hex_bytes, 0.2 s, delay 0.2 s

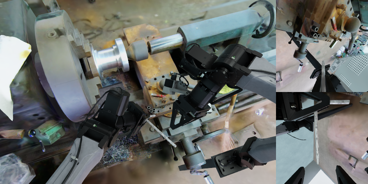R 123 540 141, -48 71 -51, 66 68 33, 56. L 28 619 184, 63 70 32, 42 -66 62, 7. Camera 893, 0 91 41, 100 0 0

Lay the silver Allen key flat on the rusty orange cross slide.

80080080080080080062B8057FB801800800800FFF
